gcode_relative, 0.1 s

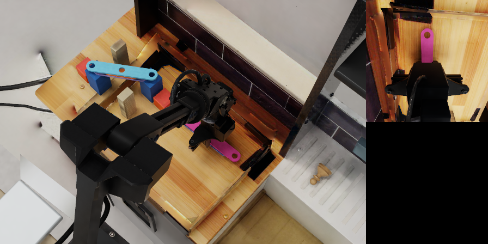R 314 27 18, 1 0 -100, -100 1 -1, 20. Camera 28 -152 857, 30 25 -92, 64 -77 0

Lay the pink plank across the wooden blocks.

G91 G1 X2.4 Y-0.8 Z1.7 A-0.3 B-0.8 C0.1 S8.9
